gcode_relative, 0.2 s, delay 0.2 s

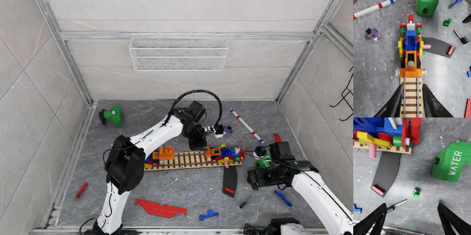R 211 -283 97, 29 10 -95, 20 -98 -4, 91. L 342 -62 142, 3 -52 -86, -100 -7 0, 36. Camera -120 65 888, 64 -1 -77, 0 -100 1

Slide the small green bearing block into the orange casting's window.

T1 G91 G1 X-4.6 Y-1.1 Z-3.2 A-0.4 B0.4 C-2.4 S91.1
T2 G91 G1 X0.0 Y0.0 Z0.0 A0.0 B0.0 C0.0 S34.9
